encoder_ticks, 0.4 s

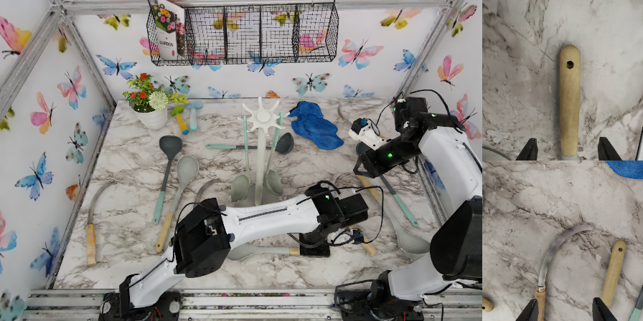R joints -8 91 78 -65 -16 -37, 324 -293 165, 23 28 -93, 55 -83 -11, 43. L joints -73 132 117 -69 0 20, 140 -142 71, 3 -8 -100, -100 6 -3, 44. Camera -106 31 835, 56 1 -83, 0 -100 -2
1960,3079,2936,1305,1861,1629,43,1215,3555,3377,1260,2054,2279,44

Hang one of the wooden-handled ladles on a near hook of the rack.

1934,3117,2894,1360,2003,1722,45,1215,3555,3377,1260,2054,2279,45
